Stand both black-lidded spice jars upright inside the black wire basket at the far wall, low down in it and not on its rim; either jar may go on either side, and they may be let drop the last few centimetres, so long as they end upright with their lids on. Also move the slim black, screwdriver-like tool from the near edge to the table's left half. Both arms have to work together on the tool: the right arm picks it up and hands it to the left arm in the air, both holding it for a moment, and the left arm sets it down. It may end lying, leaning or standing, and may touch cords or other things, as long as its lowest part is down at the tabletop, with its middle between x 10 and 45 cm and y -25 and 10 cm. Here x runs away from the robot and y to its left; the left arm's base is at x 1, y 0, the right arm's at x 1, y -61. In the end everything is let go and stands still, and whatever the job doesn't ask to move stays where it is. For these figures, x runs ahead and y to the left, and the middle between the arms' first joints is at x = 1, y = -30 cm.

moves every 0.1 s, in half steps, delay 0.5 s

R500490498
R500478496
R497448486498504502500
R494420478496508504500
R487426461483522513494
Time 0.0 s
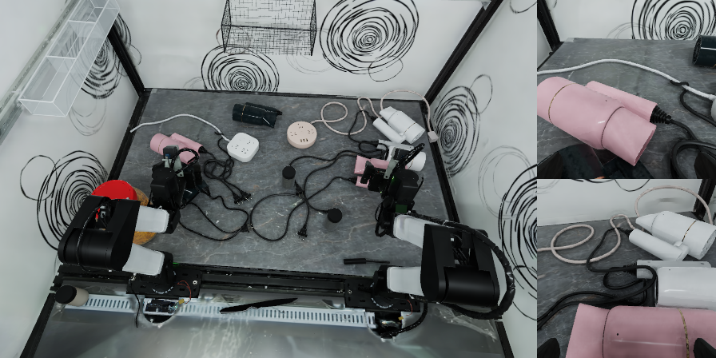C560 R595693369512537592598508484094 L436695377498531595600501502094

R480458441468534522494
R478508421448548532491
R487540407438558535494
R495550398434564535491
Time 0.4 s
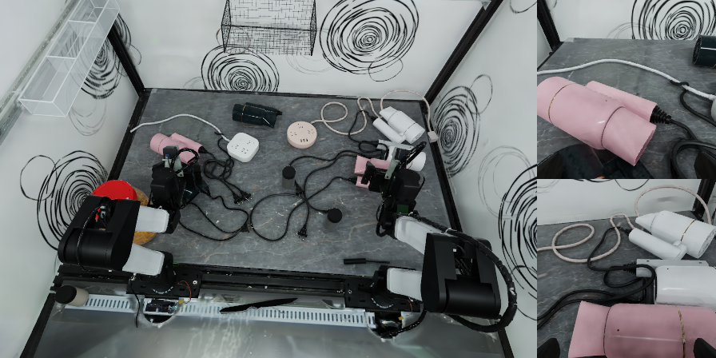C560 R595687368512536592598508484094 L436695377498531595600501502094

R500546392438568533494
R502546390440568530491
R500550386440568528494
R498552384442568528491
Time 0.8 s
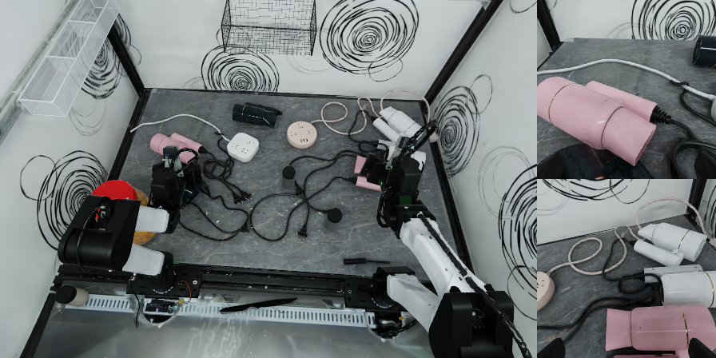C560 R588676363517545588595516474085 L436695377498531595600501502094

R494550384444568526494
R490550384446566526492
R484548385446564528494
R478550385448564530491
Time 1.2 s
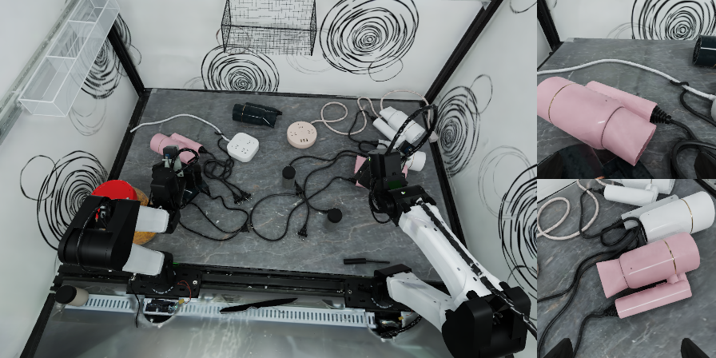C560 R583680350526574562579520443073 L436695377498531595600501502094

R474550386448562530494
R470550388448560530492
R468550388446558530494
R470550392448554528493
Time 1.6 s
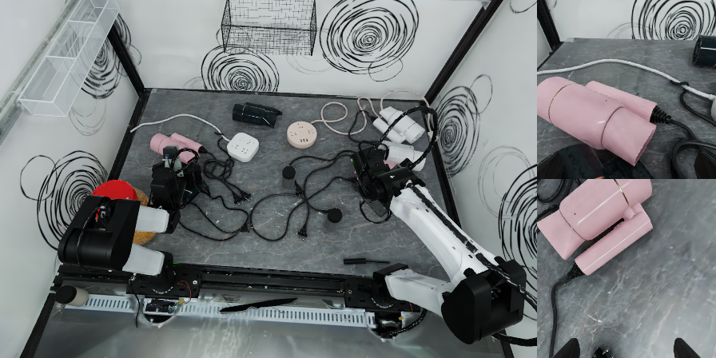C560 R580687339529588537560513421064 L436695377498531595600501502094

R474546396448550524500
R481536409455542519495
R484526421461536515500
R489516435469526510500
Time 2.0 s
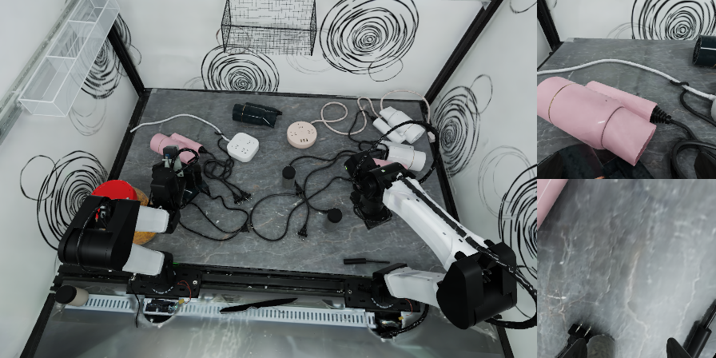C560 R575694327520598510534503406054 L436695377498531595600501502094

R494510446472520506500
R501504458478514502500
R505502464480510499500
R510500465484508497500
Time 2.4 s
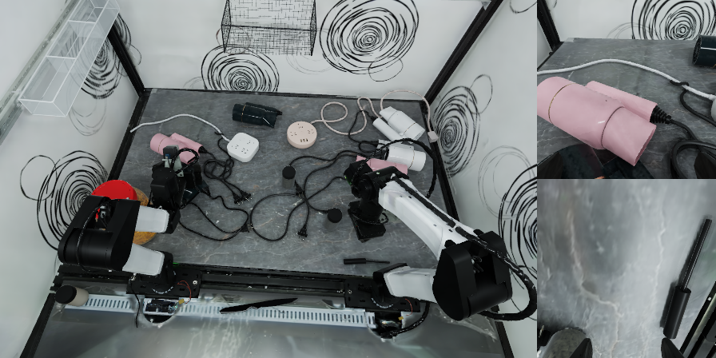C560 R570701317506599489515488402047 L436695377498531595600501502094

R510500467484506495500
R512500467484506495500
R512498469486504495500
R510498471486504495500
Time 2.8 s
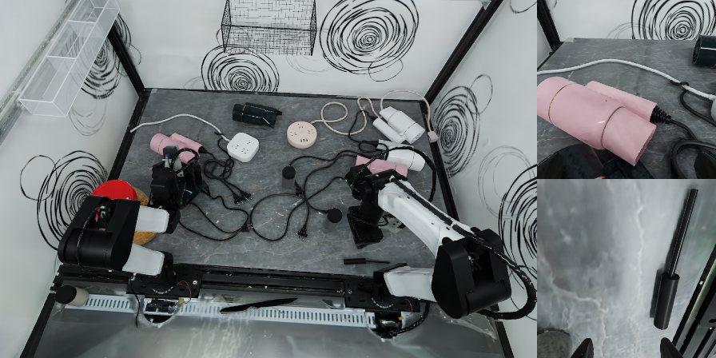C560 R568703313499598482508483402047 L436695377498531595600501502094

R508498475488502495500
R505498484492502497500
R503498492
hold
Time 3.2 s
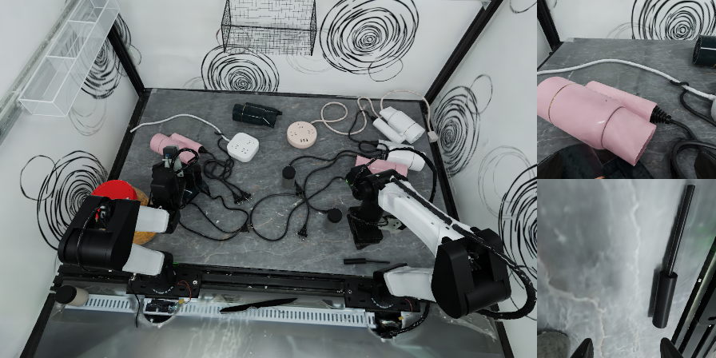C560 R568703312498598481507481402047 L436695377498531595600501502094

hold
hold
hold
R502506494504500500500
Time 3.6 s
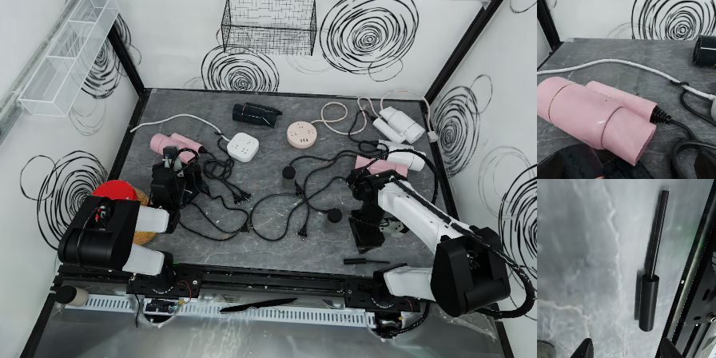C560 R569703309500597476505476403047 L436695377498531595600501502094

R501514486506500500500
R502526474512500501494
R500532478520500503494
R499532484522500502493
R496524498520500503500
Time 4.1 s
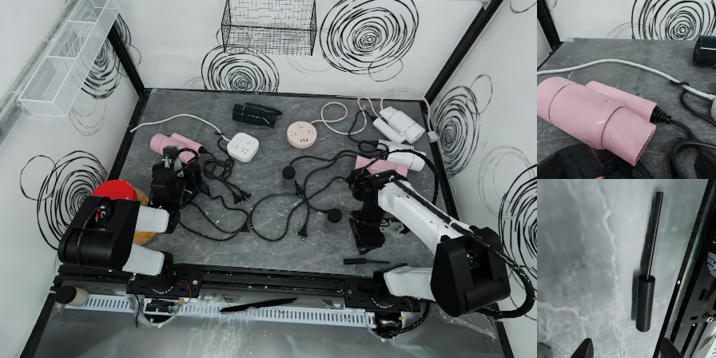C560 R569703309500597475504475403047 L436695377498531595600501502094

R495522508516500503493
R495522512514500501495
R495522512512498501500
R493520515512498501500
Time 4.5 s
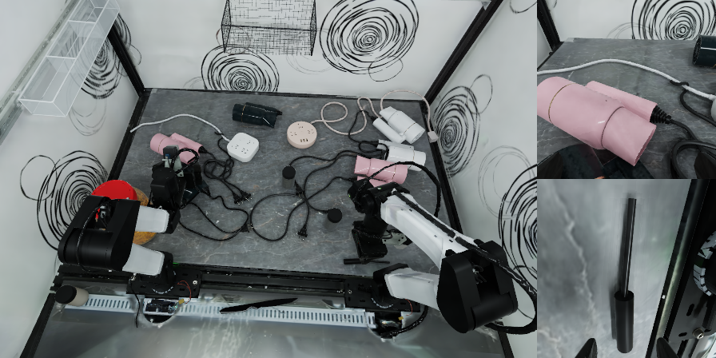C560 R571707301500597476503476403040 L436695377498531595600501502094

R493520517512498503500
R493514517512498503500
R495516512510498501500
R495516512510498501500
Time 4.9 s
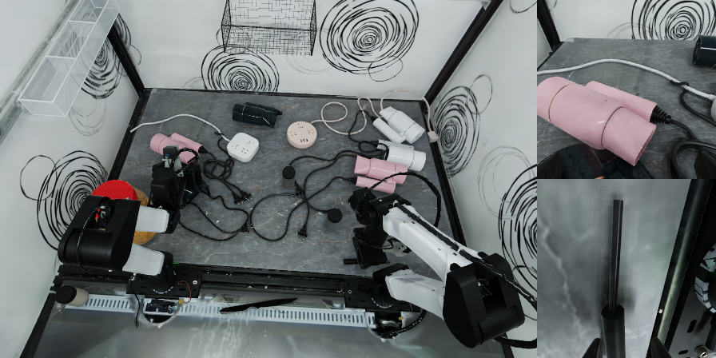C560 R571710299500598478502478402034 L436695377498531595600501502094

R495512514510496501500
R493508517510496501494
R493504519510496501494
R495502516508496501488
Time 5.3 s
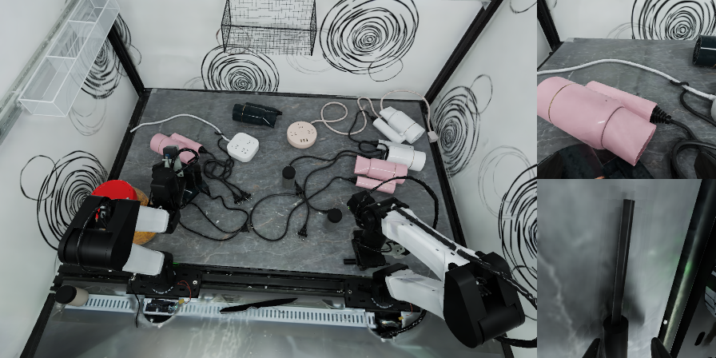C560 R571713299500598479502479402034 L436695377498531595600501502094

R495502514508498501488
R497502512506498502488
R497502510506498500490
R497502508506498500490
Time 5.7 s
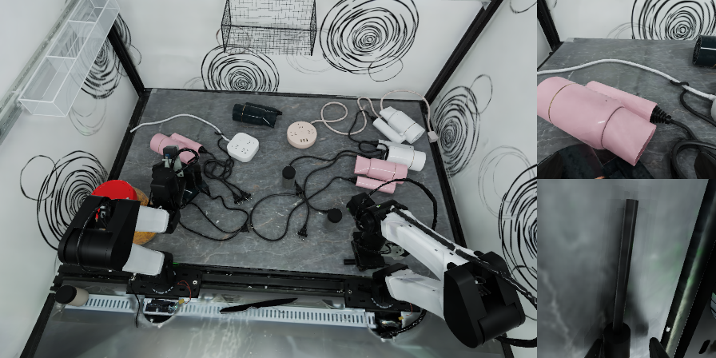C560 R571714299500598480502480402030 L436695377498531595600501502094

R499500508504498502491
R499500508504500502494
R499500508504500502504
R497500508
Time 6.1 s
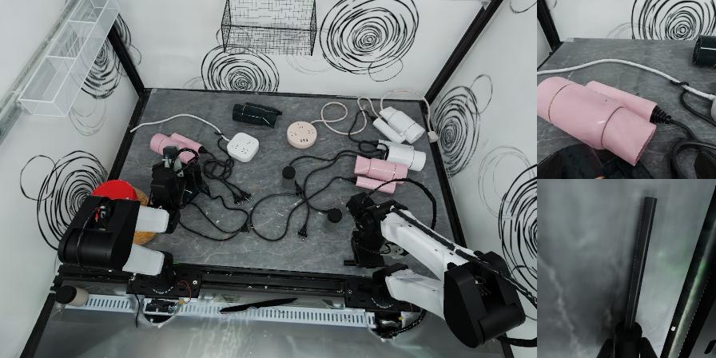C560 R571715299500598481502481402018 L436695377498531595600501502094

R496500506
R498500506
R498500506
R498500506
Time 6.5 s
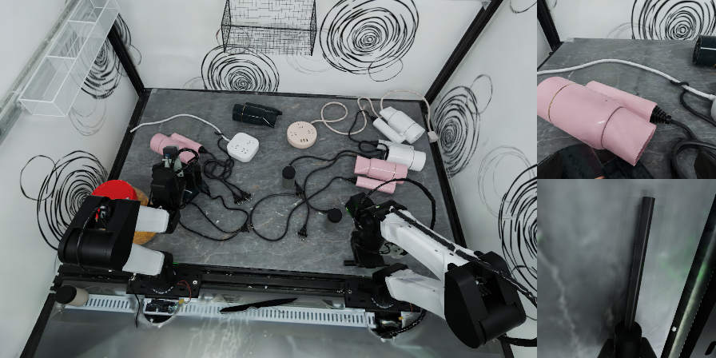C560 R571715300500598482503482402017 L436695377498531595600501502094

R498502504
hold
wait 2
R498490502
R496480506500498502500
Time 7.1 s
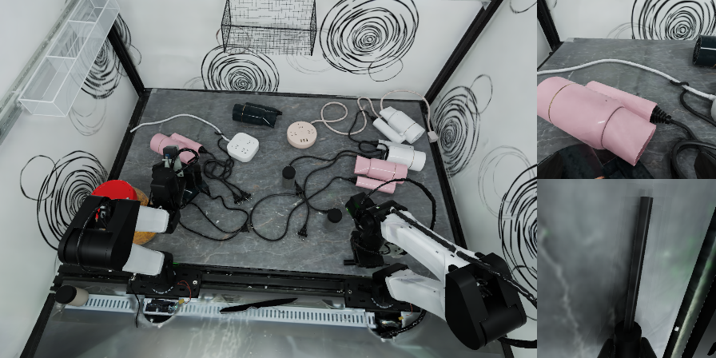C560 R571715300500599483503483401017 L436695377498531595600501502094

R491450515504494502500
R488420523506492504500
R485382521506488504500
R487360509502482502500
R476354506504472502500
R466356506508462503500
R454386507516454505500 L506490498498502498500
R447414512521448507500 L510480497496504496500
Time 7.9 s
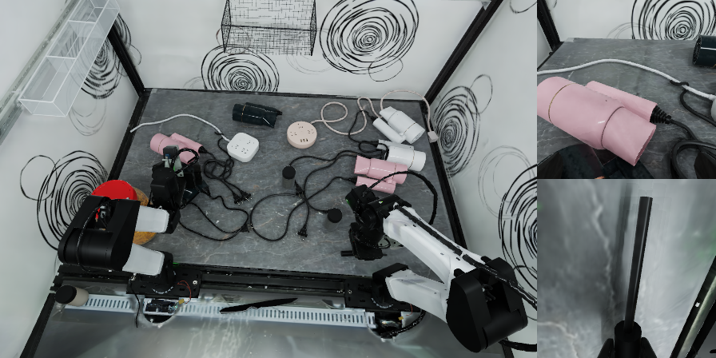C560 R568708307497600492506492400017 L436695377498531595600501502094

R441444516525446506500 L525450490491510493500
R438456527531446508500 L539424487487514489500
R429458539539446511500 L568406475473526482489
R423456550545444515500 L589412459456536477489
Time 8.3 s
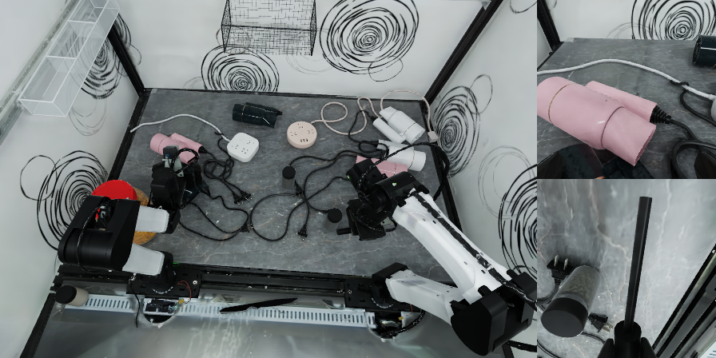C560 R559682316489599508523511403017 L436695377498531595600501502094

R418456556549444518500 L608448442436544473485
R416456558552442520500 L619480425424550471491
R412462554552440522500 L626514417418554470487
R409470549552438522500 L626524413419554468491
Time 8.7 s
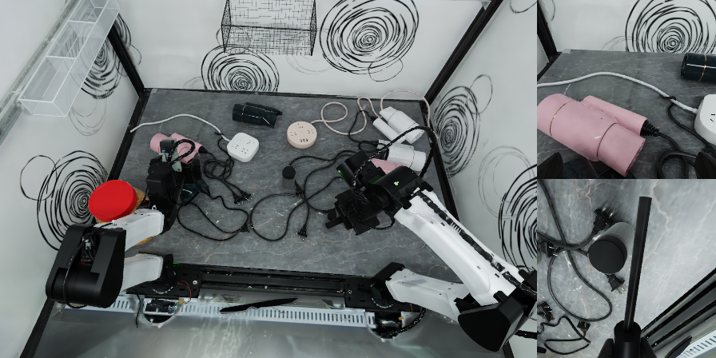C560 R551676318481597516545523414017 L440683377503528596600497498091

R407480543552436522500 L626526413423554467487
R403480541552436524500 L626518415429554465491
R401482539554436526500 L626504417435554463487
R398482537554436528500 L624492419439552460492
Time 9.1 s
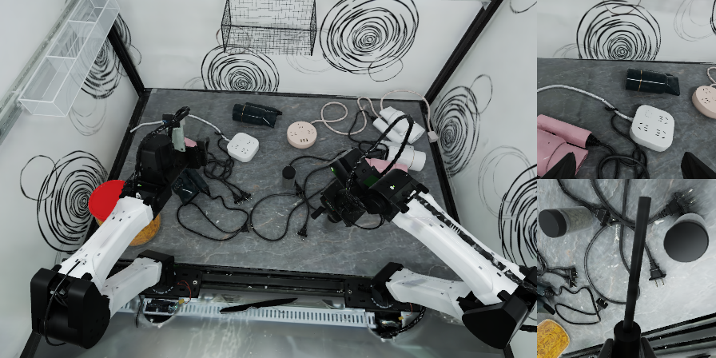C560 R540671326467589531562545436017 L456663373529540587596481477073

R404484533552438526500 L615484426445548464490
R410478531550442526500 L605478432451544465494
R424472526544452525500 L586478442460538471493
R435470521540458523500 L571478451464532475500
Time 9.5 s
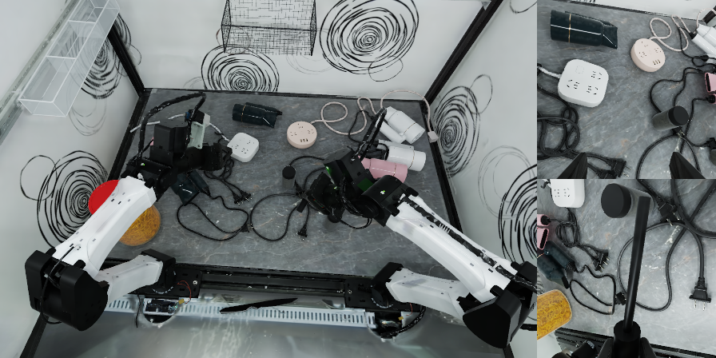C560 R529672332450578538571562467017 L476665364557558558582457463057

R451470516532468520500 L549478462474524480500
R463474513523476516500 L536480469481518485500
R474476508515484511500 L520482476487512491500
R482480503511490509500 L513484485491508493500
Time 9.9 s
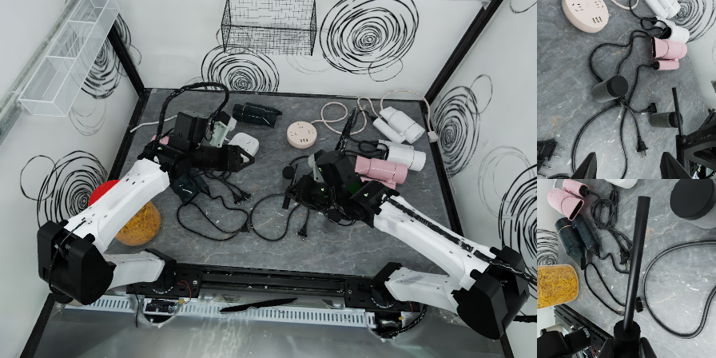C560 R518675337433565535570572499017 L493664355576558528564435460045

R488484501507492508500 L509486489494506494500
R490484501504494506500 L507490491496504496500
R492486501504494506500 L505490492
R492488501504496506500 L506490494
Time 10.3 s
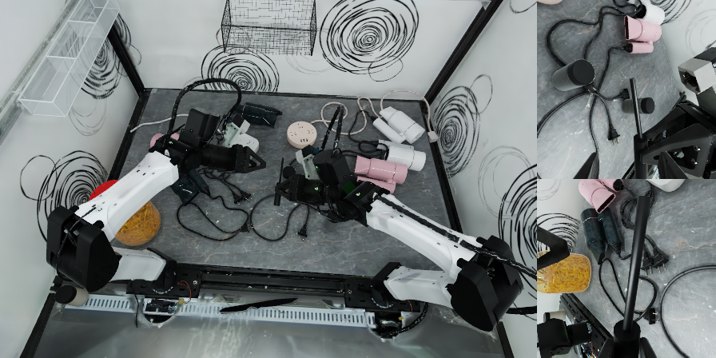C560 R512674339424557533564575517017 L500663351583554513554425462042

R492488503502496506500 L506490494
R494492502 L504494496
R498496500 L502498496
L500502496
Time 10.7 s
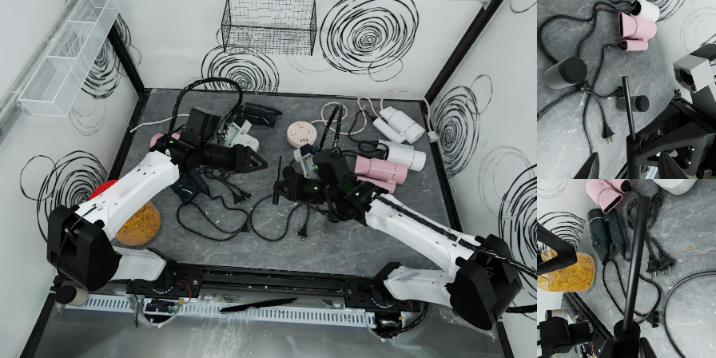C560 R511674339423555533562575520017 L501662350584553511553424462042

hold
hold
hold
hold
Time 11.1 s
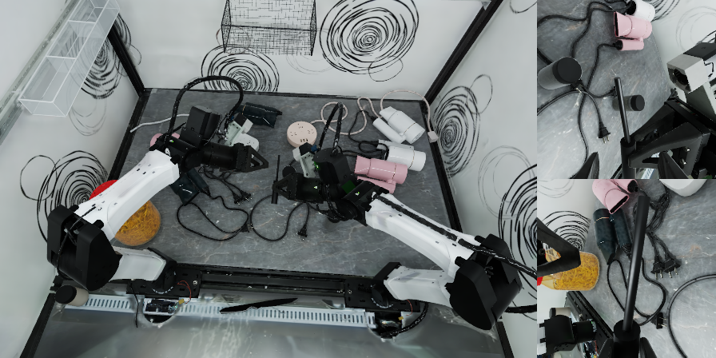C560 R511672339421553532560577522017 L501661350585552510551423462042

L510506503500500500495
L520514505500500500495
L535522508500498500492
L539526511502498500494
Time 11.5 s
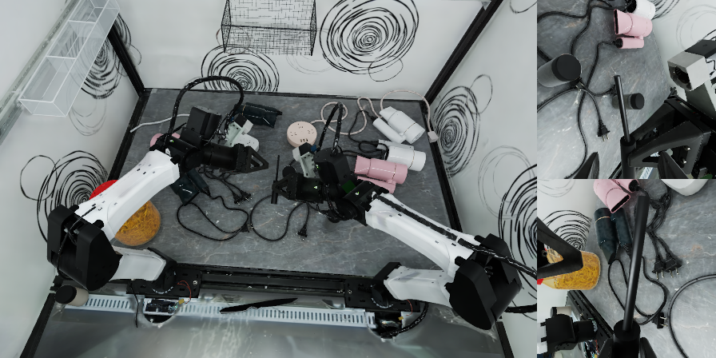C560 R511672339421552532560577522017 L501661349585552509551423463042

L535526516504494502500
L527528518504494502500
L521528517504492502500
L511526515502492502500
L509526513502492504500
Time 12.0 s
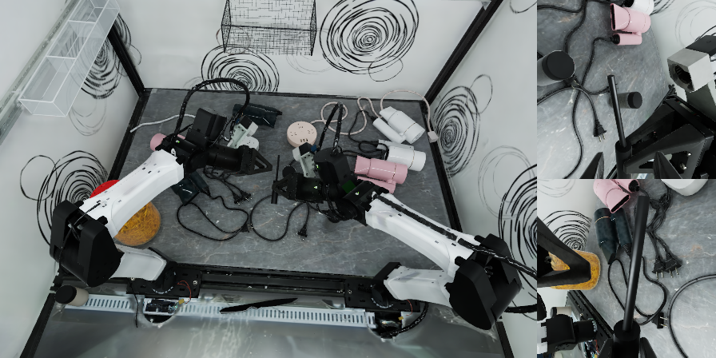C560 R511672339421552532560577522017 L505662348585552506550422463034

L509524513502494504500
L511526513502494504500
L511526511502494504500
L511522511502494502500
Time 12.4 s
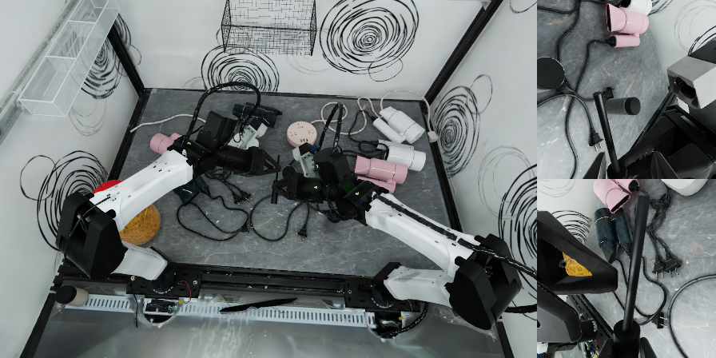C560 R511672339421552532560577522017 L510664349586551506550422462033

L505520512504494502494
L501518510504496502494
L501516508504496502488
L500514506504498502488
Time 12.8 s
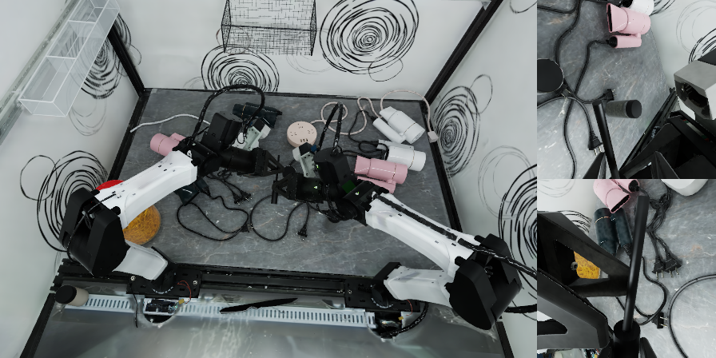C560 R511672339421552532560577522017 L513666349585552507550422463033

L500510506502498500488
L502506502502500498490
L504502500502502498492
L504498500502502496494
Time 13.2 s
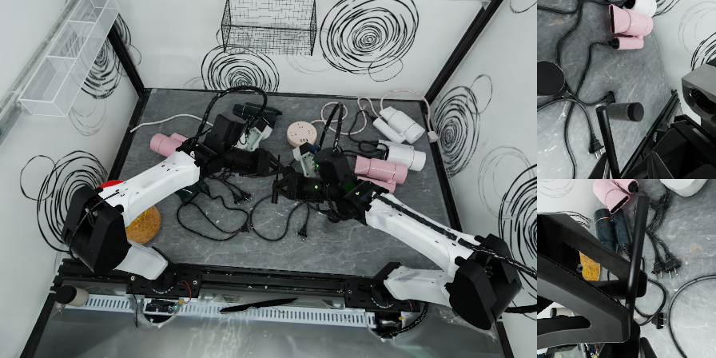C560 R511672339421552532560577522017 L513667350585552508551422464026

L506496498502504496495
L504496498504504496495
L502498498504504500495
R498498498 L502498498504504500495
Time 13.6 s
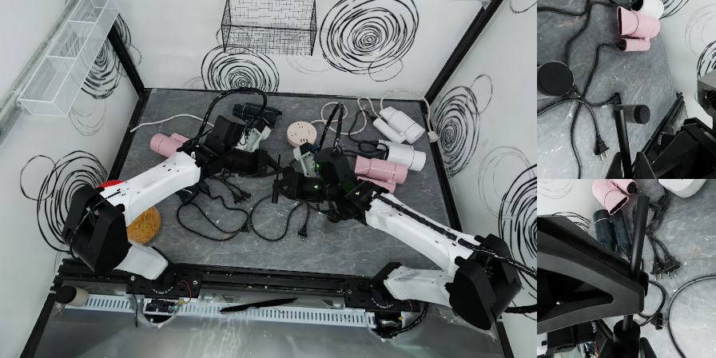C560 R511673340421553533560577522017 L513669351584554510554423465009

R498498498 L500500498504502500495
R498498498 L500500498504502500504
R498498498
R496496498
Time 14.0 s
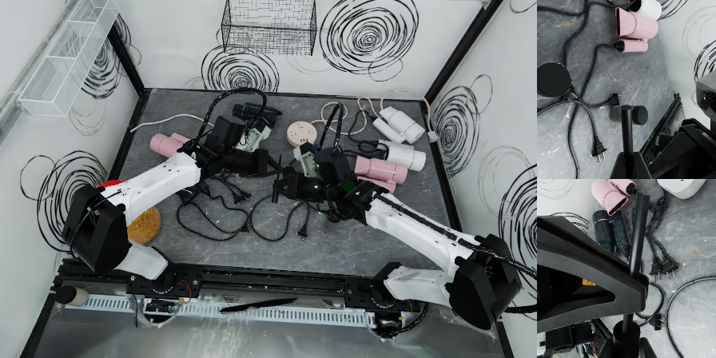C560 R511673340422553533561576522017 L513669351584553510552422465006

R498496498
R498496498
R498496500
R498496500
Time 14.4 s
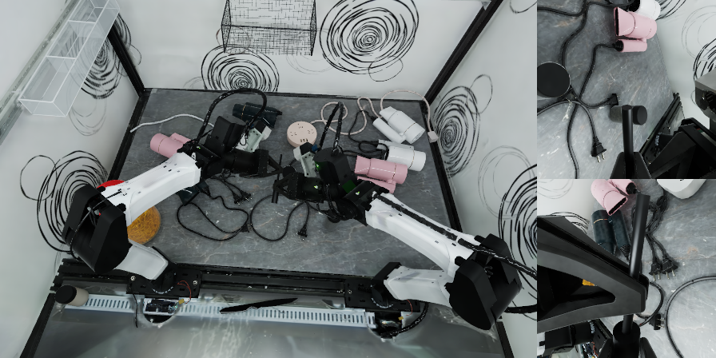C560 R511673340422553533561576522017 L513669351585552509552422465006

R498496500
R498496500
R498496500
R498496500
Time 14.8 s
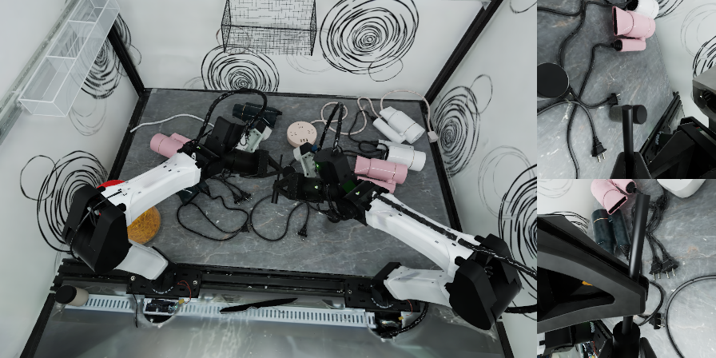C560 R511673340422553533561576522017 L514669351585552509551422464006

R498496500
R498496500
R498496500500500500526
R498496502500500500526
R500498504504500498516 L496500504
R506512506504502494500 L494498506494496500500
R506512504504502494500 L494500506494496500500
R506512504504502494500 L496500504494496500500
R516506501504502494500 L496500502494496500500
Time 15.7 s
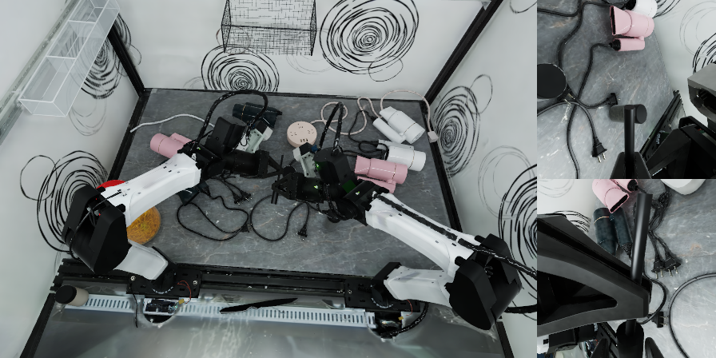C560 R510672339420552531559578521033 L514669350585552509551423461006

R524500496504502494500 L498500502494496500500
R547484483502502494500
R570470471500502494500
R582468470509514483505 L497502508500502504500
R578478470516522473505 L495504512503504508500
R549508488523534460509 L490516525505512520500
